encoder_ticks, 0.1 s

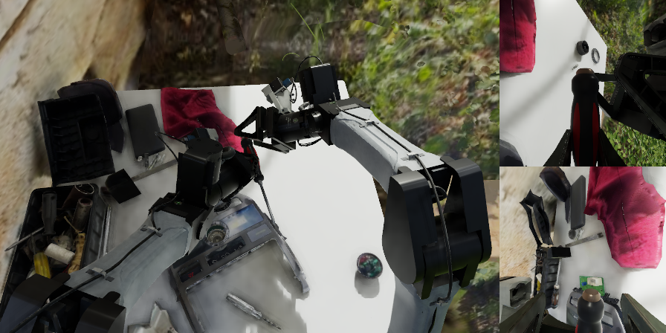R joints 5 120 92 -27 -50 23, 487 -60 141, 30 79 -53, 11 -58 -80, 74. L joints -28 106 61 13 16 -60, 428 -52 132, 59 -63 -50, 7 -58 81, 25. Camera 89 9 723, 48 -8 -87, -17 -99 0
2106,3419,3092,1739,1479,2315,74,1726,3256,2745,2200,2231,1362,25

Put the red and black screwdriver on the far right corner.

2120,3426,3068,1766,1484,2357,74,1726,3256,2745,2200,2231,1362,0
